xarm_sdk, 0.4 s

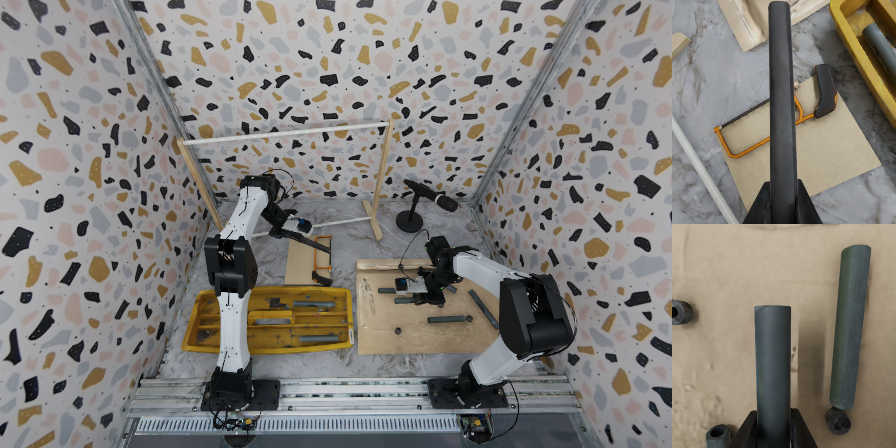R 256 -212 53, -5 29 -96, 100 3 -5, 19. L 427 171 156, -8 -54 -84, -88 44 -20, 14. Camera -125 66 894, 64 -2 -77, -1 -100 1
right.set_servo_cartesian([256.3, -212.1, 53.4, -177.2, -16.9, 91.1])
right.set_gripper_position(167)
left.set_servo_cartesian([426.9, 170.8, 156.4, -166.7, -30.9, -123.3])
left.set_gripper_position(130)

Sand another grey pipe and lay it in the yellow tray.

right.set_servo_cartesian([269.6, -202.7, 92.7, -170.2, -16.5, 76.3])
right.set_gripper_position(0)
left.set_servo_cartesian([427.0, 170.8, 156.4, -166.6, -30.9, -123.4])
left.set_gripper_position(0)
